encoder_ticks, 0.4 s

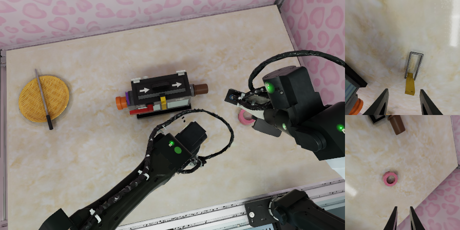R joints 17 71 71 -63 13 -46, 286 -257 222, 46 -8 -88, 75 -49 44, 17. L joints -57 113 84 -63 -14 51, 231 23 68, 17 17 -97, -94 32 -11, 43. Camera 156 3 767, 27 -6 -96, -21 -98 0
2244,2859,2852,1328,2191,1529,17,1403,3339,3008,1335,1890,2624,43

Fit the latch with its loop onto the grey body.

2244,2858,2852,1334,2192,1526,16,1383,3379,3058,1275,1901,2680,41
